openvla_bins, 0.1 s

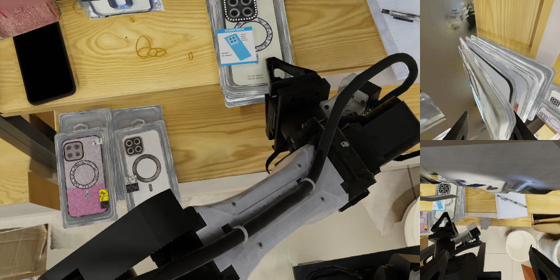R 245 -129 427, -6 -26 96, 99 -16 1, 92. L 86 -84 660, -31 -68 67, 3 70 72, 43. Camera 698, 0 -22 -97

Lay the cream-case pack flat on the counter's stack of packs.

128 128 128 128 128 128 255 129 127 127 125 131 126 139
